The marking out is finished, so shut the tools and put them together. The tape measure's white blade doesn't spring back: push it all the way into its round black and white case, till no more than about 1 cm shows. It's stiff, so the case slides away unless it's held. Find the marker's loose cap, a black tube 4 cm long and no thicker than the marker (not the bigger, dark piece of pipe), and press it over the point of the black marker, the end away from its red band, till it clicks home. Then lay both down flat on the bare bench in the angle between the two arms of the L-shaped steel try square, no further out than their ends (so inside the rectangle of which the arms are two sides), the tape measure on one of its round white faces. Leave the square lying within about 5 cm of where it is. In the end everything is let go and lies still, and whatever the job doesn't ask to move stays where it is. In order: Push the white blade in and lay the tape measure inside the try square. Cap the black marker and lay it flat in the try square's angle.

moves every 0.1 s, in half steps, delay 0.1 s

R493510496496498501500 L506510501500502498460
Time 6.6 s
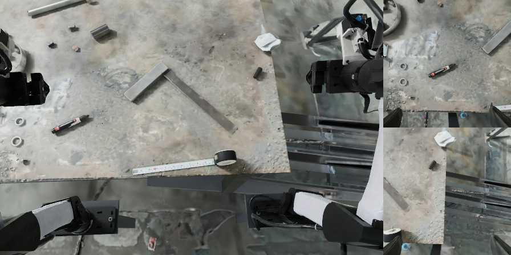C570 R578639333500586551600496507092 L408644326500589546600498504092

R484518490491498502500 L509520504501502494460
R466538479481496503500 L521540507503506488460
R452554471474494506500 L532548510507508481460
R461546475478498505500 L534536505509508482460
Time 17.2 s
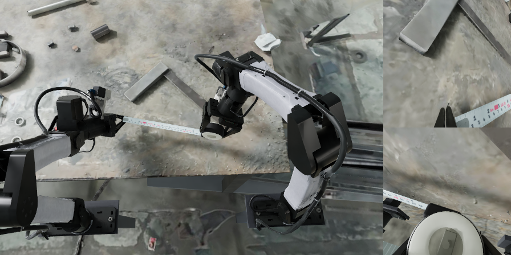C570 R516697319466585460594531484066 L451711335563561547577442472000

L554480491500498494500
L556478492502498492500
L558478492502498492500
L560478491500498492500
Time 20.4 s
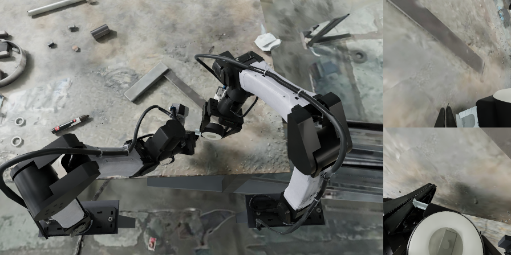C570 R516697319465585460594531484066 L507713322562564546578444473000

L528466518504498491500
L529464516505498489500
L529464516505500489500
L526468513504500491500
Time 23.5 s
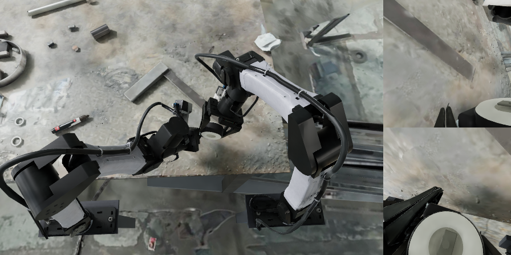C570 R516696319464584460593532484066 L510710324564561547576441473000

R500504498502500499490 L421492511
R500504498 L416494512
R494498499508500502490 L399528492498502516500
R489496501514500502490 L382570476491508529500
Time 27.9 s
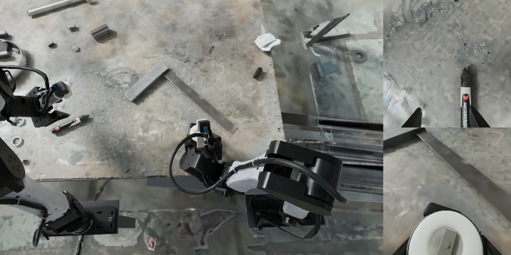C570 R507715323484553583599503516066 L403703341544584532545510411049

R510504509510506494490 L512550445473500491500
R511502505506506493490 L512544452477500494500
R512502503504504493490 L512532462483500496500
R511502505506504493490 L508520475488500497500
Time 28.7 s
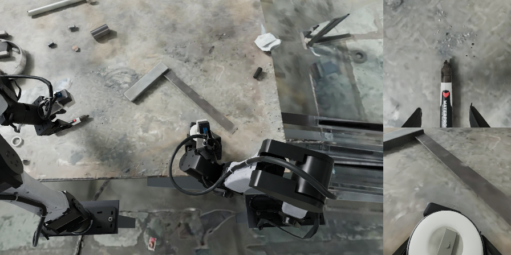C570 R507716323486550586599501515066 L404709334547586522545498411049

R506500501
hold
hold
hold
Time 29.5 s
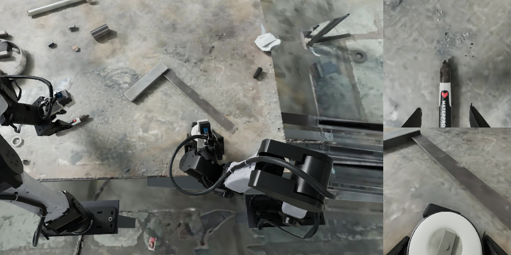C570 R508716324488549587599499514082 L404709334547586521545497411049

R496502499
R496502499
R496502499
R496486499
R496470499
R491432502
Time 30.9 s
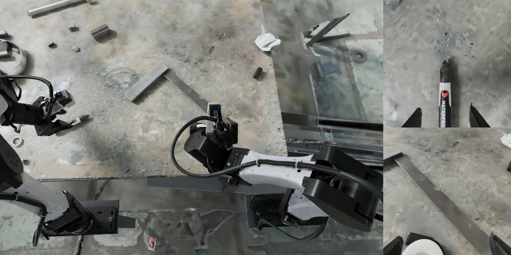C570 R517701330499553585600496504091 L404709334547586521545497411049

R537480572493518513500
R520482553495510511500
R520488551494510509500
R528494559492512508500
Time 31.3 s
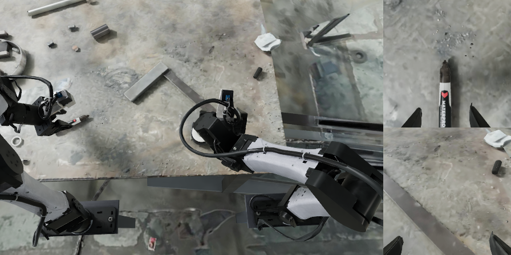C570 R524700339507556583600498493091 L404709334547586521545497411049

R541496573492518508500
R523492554494510509500
R521494553494510509460
R528496559494512509460
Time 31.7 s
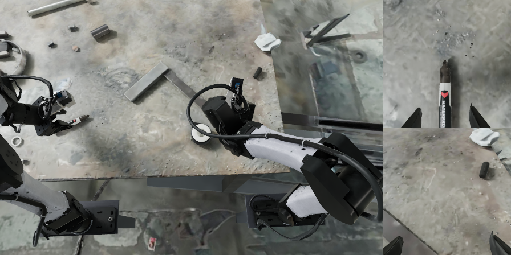C570 R531701347515559579598499483081 L404709334547586521545497411049

R541498573492518508480
R525494554494512507500
R525494556496510507500
R533496564496514509500
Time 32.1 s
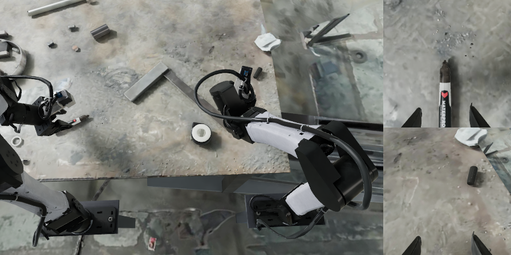C570 R538702355522563574596498473051 L404709334547586521545497411049

R547500574494518509500
R529496555496512507500
R527496556496512507500
R535500565496514509500
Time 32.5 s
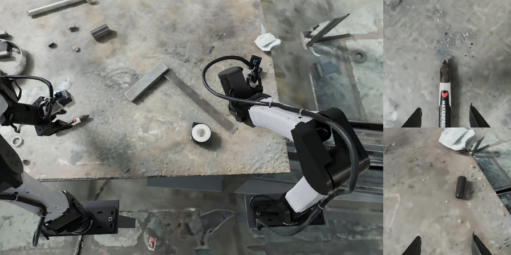C570 R545704363529566569593497464051 L404709334547586521545497411049

R543502573496518509500
R533500556498514508500
R522500549500512508500
R520500544500510508500
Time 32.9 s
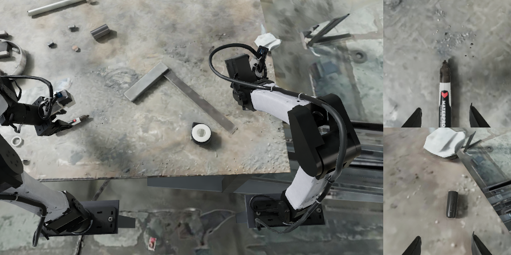C570 R552707371535569563590495456051 L404709334547586521545497411049

R524502543499512510500
R521500538499512510500
R515498537502510509500
R512496534504508509500
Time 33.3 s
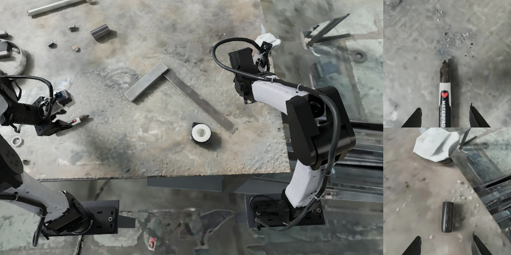C570 R555709375538571559587494452051 L404709334547586521545497411049

R511496530504508509500
R511496528502508509500
R511496530502508509500
R511494530504508509500
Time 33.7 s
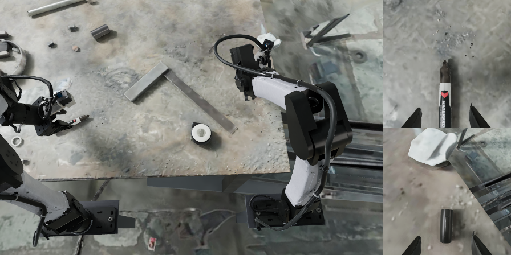C570 R557710377539572558586493450051 L404709334547586521545497411049

R508492525504506509500
R505492520504504507500
R501490519504504507500
R502490517504502507500
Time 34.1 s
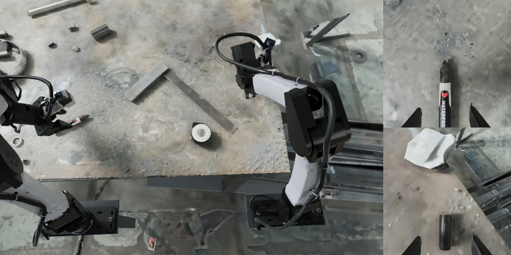C570 R558710379540572557585493448051 L404709334547586521545497411049

R502490517504502507500
R502490517504502507500
R502490515504502507500
R499494510503502505500
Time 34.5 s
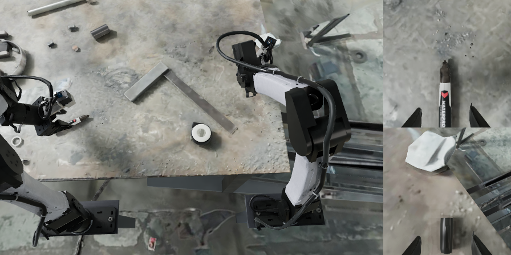C570 R558710380539572557585495448051 L404709334547586521545497411049

R499498504
hold
hold
hold
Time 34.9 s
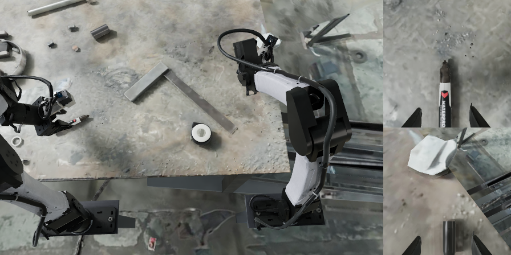C570 R558709381538572558585497447051 L404709334547586521545497411049

R502508500 L498506500
R504512501 L496512499
R506522501 L494524499501500502500
R508526502502498499500 L493530496
R507530498 L491530496
R509536488495498497500 L491526496501498504500
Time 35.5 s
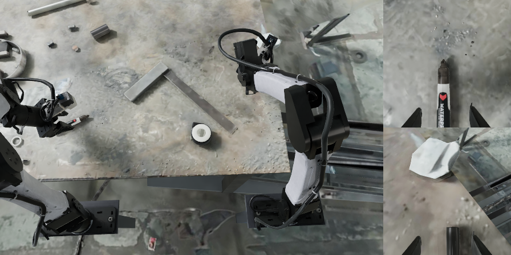C570 R558710384538571560584501446051 L405713333547586521545496411049

R509542480491498496500 L490522498
R509542480491496496500 L490522498
R509538480493496496500 L488522497
R509538480493496494500 L488524497
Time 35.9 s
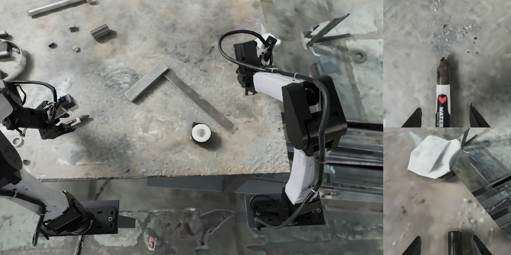C570 R559713384537570560584501446051 L404716333547586521545497411049

R508536477491496494500 L488518497
R508530477491496494500 L490512498
R508524477491498494500 L490508498
R507520479493498494500 L490506499
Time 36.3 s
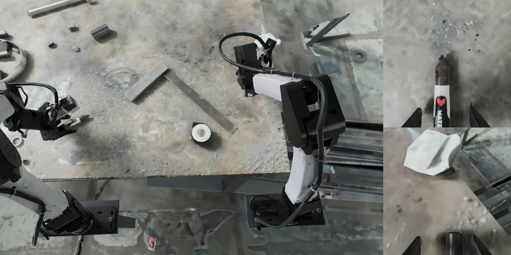C570 R559715384537570560585501447051 L404718333547586521546497411049

R507520479493498494500 L490506499
R507520479493498494500 L490506499
R506516483493498496500 L490504498
R504508493 L495504497
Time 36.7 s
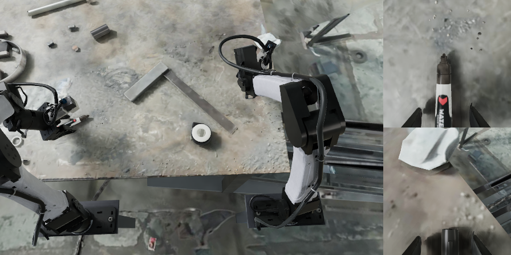C570 R559717382538571559585499447051 L404718333546586522546498411049

R503502497 L496502499
R501502496
R501502496
R503502497
R501502496
R501502496
R501502496
R501502496
hold
R500502498500500498460 L498500500500500502460
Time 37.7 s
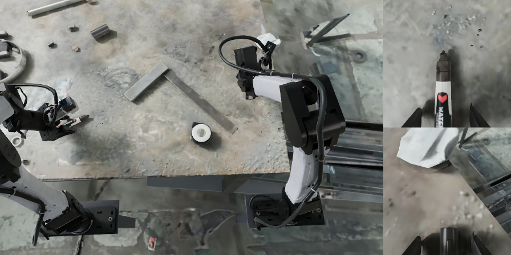C570 R559717382538571559585499447051 L403718333546586522546498411049

R500502498500500498460 L498500500500500502460
R503504497498500500478 L500500500500500500480
R503502497500500500491 L500500498500500500491
R500502498500500500491 L500500498500500500491
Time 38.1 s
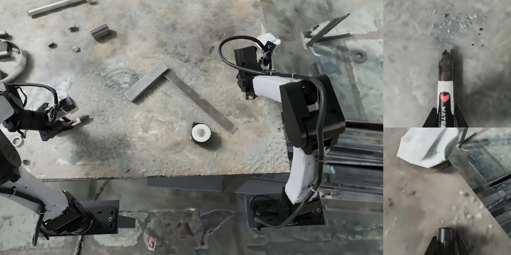C570 R559717382538571559585498448017 L403718333545586522546498411018

R501502496500500500491 L500500498500500500491
R499492496 L502490499
R500480494 L504480499
R490462483499492506490 L524462504502506500490
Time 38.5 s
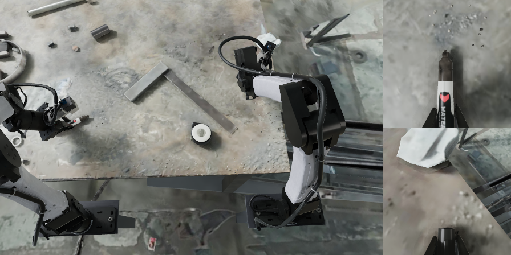C570 R560717382538571559585497448017 L403718333545586522546498411018

R479442476501484511490 L543444509504510501490
R465438475504474517490 L563440520512518501490
R453436484508468525490 L577440530518524501490
R451438491512468526490 L575452528517522498490
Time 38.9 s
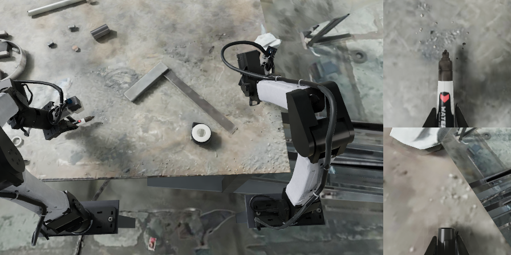C570 R559716374534576556589495454017 L409715332546587517539497408018

R449444491511466528490 L581458523516522496490
R449446489511464530490 L588460521516524496490
R451448489510466527490 L587462516514524493490
R447446490511464530490 L591464517517524492490
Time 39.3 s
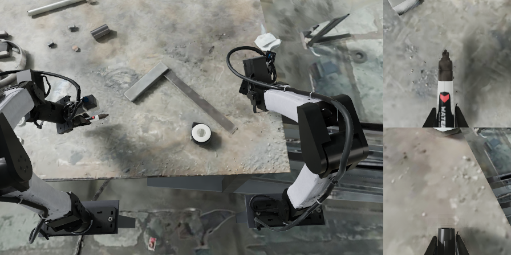C570 R555713367517580558595503467017 L421712334548587513525501403018

R443446487511462530490 L592466520517526492490
R447446488511464528490 L589466517515524491490
R445446488511462530490 L591466515515524491490
R444446486513462530490 L592464522517526492490
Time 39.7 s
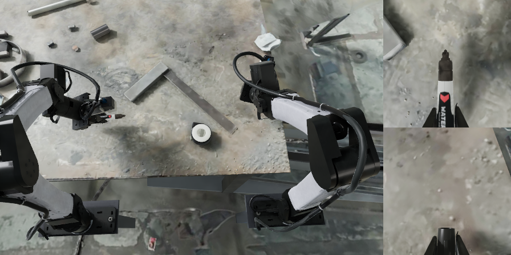C570 R551712361500582557598512482017 L434711335550586509510504401018

R448448487511464530490 L590462521517524490490
R444446484511462530490 L590460527517526490490
R443446481511460530490 L593460530517526490490
R445448480511462530490 L590464527515526489490
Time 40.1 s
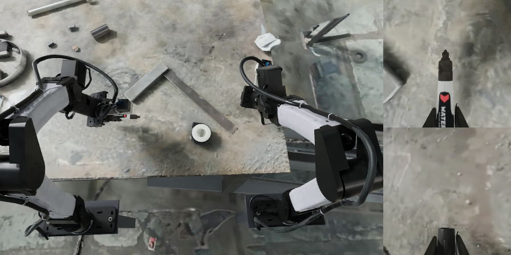C570 R546710355483582555597522497017 L447709337552585506495510401018

R446450478511462530490 L593474524513526491490
R445450473509460531490 L595478522511528490490
R448450476509462529490 L592476522511526490490
R446448476511462530490 L594476520511528490490
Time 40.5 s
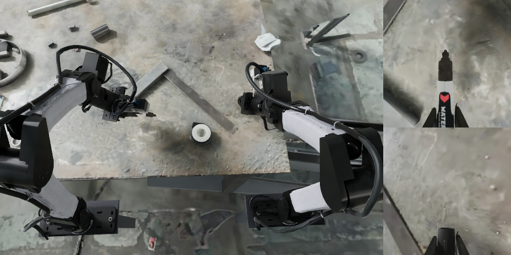C570 R542709349466580549594533511017 L460707339553585502480515403018

R445448471511460530490 L598474521513528489490
R447450472509462529490 L594476520513528489490
R447448472511460530490 L595476516513530491490
R448448470510460532490 L599476517511532490490
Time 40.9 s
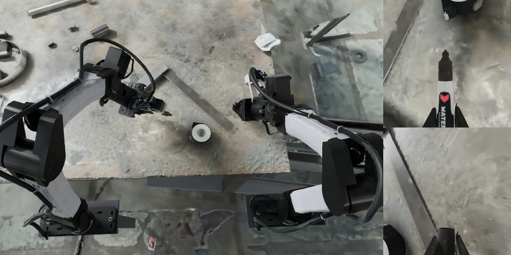C570 R537708343451577541587542525017 L473706341554584498467519408018

R452448471511462530490 L595476514511530490490
R450448471510462532490 L595478510511532490490
R450446471512462532490 L591478507508530492490
R454448472512464532490 L589478508508530492490
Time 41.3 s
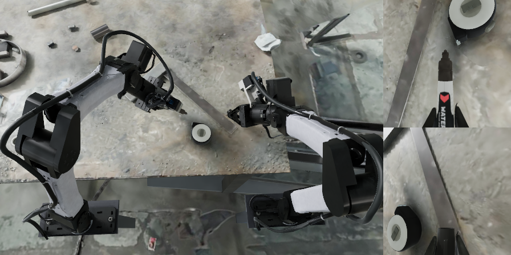C570 R532707336438572530577551537017 L486705344554584495454525415018

R463452482512472526490 L567480505506522491490
R466454487511474523490 L557482502506520491490
R470456490511478521490 L551482501504518493490
R471458493511478521490 L555482502504518493490
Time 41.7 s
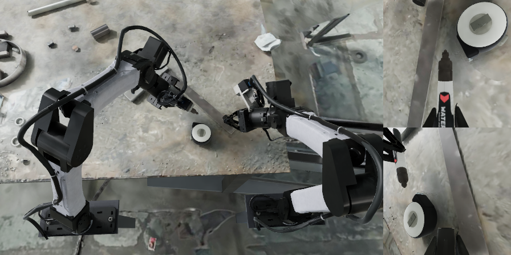C570 R529706331429567522568557546017 L494705346554584492445528421018

R472460495510480519490 L552484499504516493490
R474462497510482519490 L546484499502514492490
R475464502510486519490 L540484498502512492490
R475464502508486517490 L538484497502512492490
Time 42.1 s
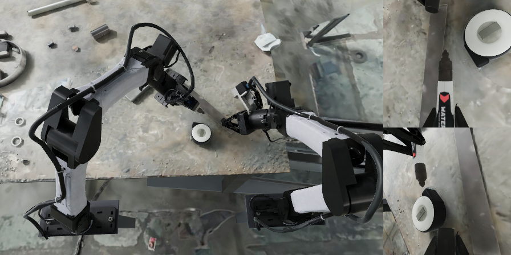C570 R527705329425564517562560550017 L499704347554584490441529425018

R477466502508486517490 L538484495502512492490
R477466502508486517490 L540484496502512492490
R478464505508488517490 L536484495502510492490
R480464507509490515490 L528486495500508494490
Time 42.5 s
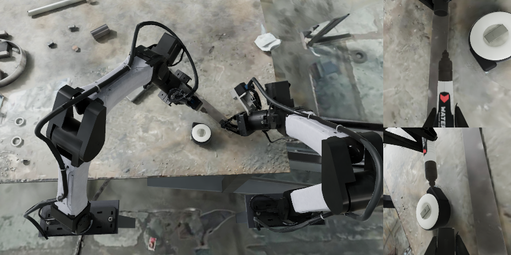C570 R527705327423562514559562552017 L502704347554584490438531428018

R482466512509492513490 L524486494500506494490
R482466512509494513490 L522486495500506494490
R482466512507494512490 L520486493498506493490
R482466512507494512490 L520486493500506494490
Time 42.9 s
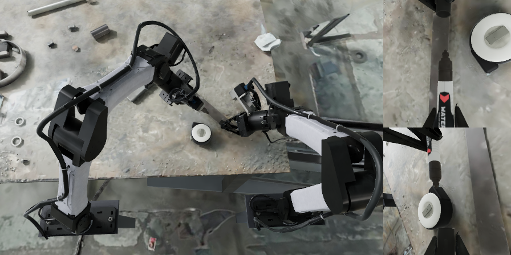C570 R526704327422561513558562553017 L503704347554584489437531428018

R486468515508496510490 L518488494500504494490
R488472515508498508490 L514492495
R493480513507498506490 L507494498
R494486507
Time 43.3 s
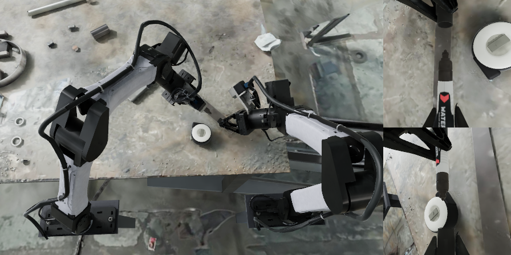C570 R525702328419557513554563555017 L505703347555582488437532430018

R497492505
R499496504
hold
hold
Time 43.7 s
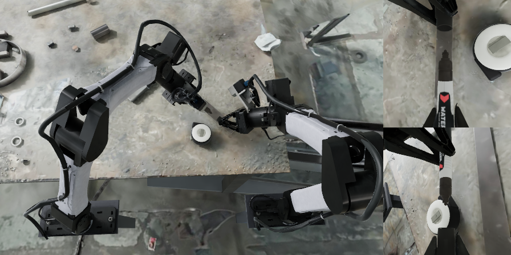C570 R524700328418556513553563556017 L506702347556582488437532430018

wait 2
R498500501
hold
R493502504
R490502506
R489504510
R489506510
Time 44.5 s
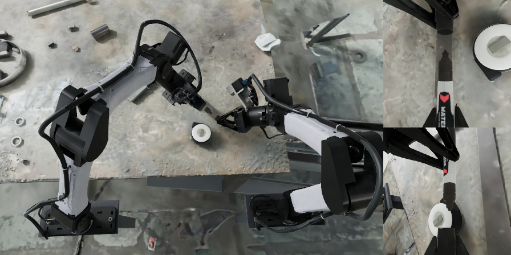C570 R523700329418555513552563558017 L506702347556582487437532430018

R491510512
R491516512495502495490
R491518512495504495490
R490518514495504495490
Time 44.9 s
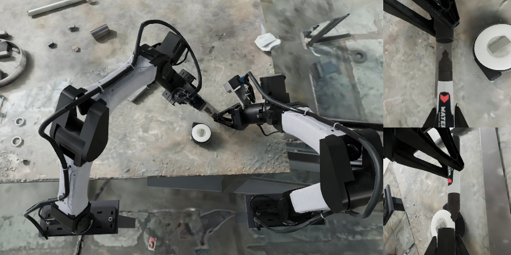C570 R520698331417554513551563559017 L506702347556582488437532430018

R495516511495504495490
R495514513497504495490
R493510519 L503498497
R494510517 L503498497
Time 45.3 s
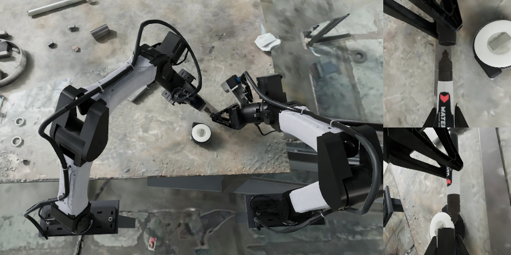C570 R519700331418555513552564557017 L505703347555583489437532430018

R496508515 L506498493
R498506514 L506498491
R498504514 L506498491
R499504512 L506498491
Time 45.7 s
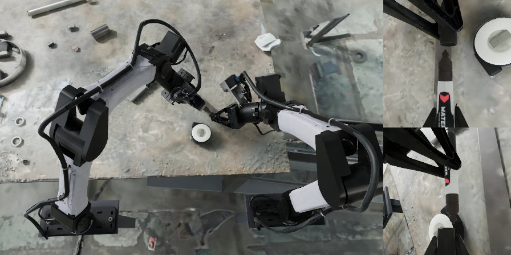C570 R519700332418556513553564556017 L505703348555583489437532429018

R497504512 L506498493
R496500507 L505498495
L498504501
R504506499 L489506510
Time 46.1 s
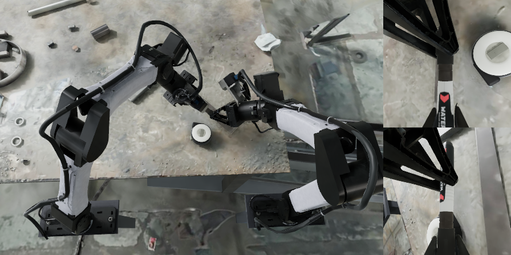C570 R518700333419556514553562557017 L507702345557581486436532430018

R504506499 L487506511
R504504499 L489504510
R504504499 L492504508
R502504499 L492504506
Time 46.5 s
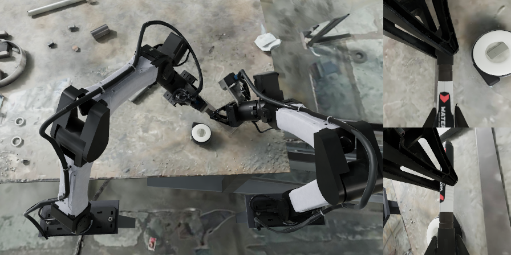C570 R518700333419557514553563557017 L507702345556581486436532430018

R501502496 L495504505
R501502496 L495504505
L495502505
L495502505
R498502500 L495502503
R496502501 L495502503
R489502510 L495502503
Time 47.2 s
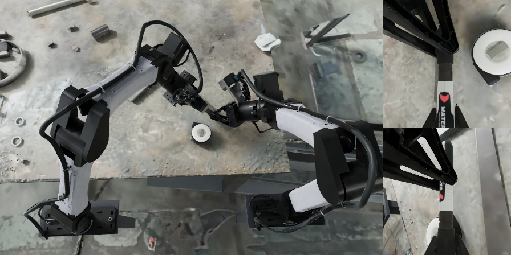C570 R518700333419557514553563557017 L507702345556582486436532430018

R483500518 L497502503
R478498523
R478498523
R481498518
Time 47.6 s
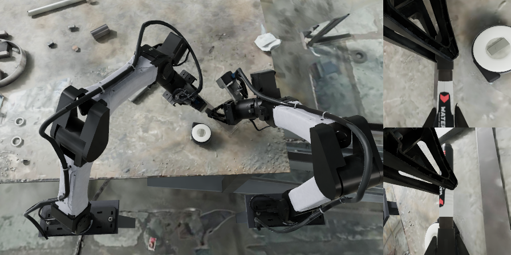C570 R516701335418556513552563558017 L506702346555582487436532430018

R483498516
R483498516
R483498516
R483498516 L503500497
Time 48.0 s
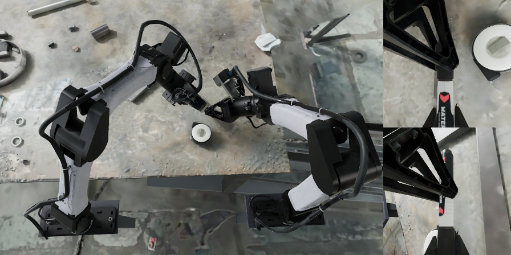C570 R514701337418556513552562558017 L505702346555582487437532429018

R481498518 L505500495
R483498516 L505500495
R486498513 L506498493
R489496512496504499490 L509498490
